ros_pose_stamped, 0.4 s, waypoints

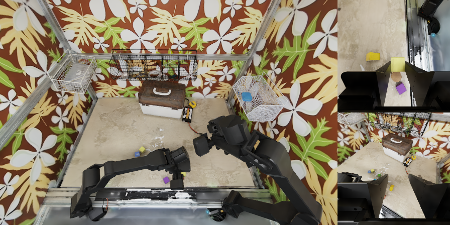R 217 -210 388, 70 34 -63, 43 -90 -1, 47. L 147 -131 96, 0 -48 -88, -100 1 -1, 27. Camera -76 -59 881, 63 0 -78, 0 -100 0
right_pose: {position: {x: 0.2173, y: -0.2104, z: 0.3875}, orientation: {x: -0.881, y: -0.199, z: -0.418, w: 0.097}}
right_gripper: {position: 0.0469}
left_pose: {position: {x: 0.1467, y: -0.1307, z: 0.0957}, orientation: {x: 0.682, y: -0.688, z: 0.177, w: 0.173}}
left_gripper: {position: 0.0265}

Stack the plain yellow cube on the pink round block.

right_pose: {position: {x: 0.2174, y: -0.2103, z: 0.3873}, orientation: {x: -0.881, y: -0.199, z: -0.418, w: 0.098}}
right_gripper: {position: 0.0467}
left_pose: {position: {x: 0.1471, y: -0.1310, z: 0.0872}, orientation: {x: 0.682, y: -0.688, z: 0.176, w: 0.174}}
left_gripper: {position: 0.0398}
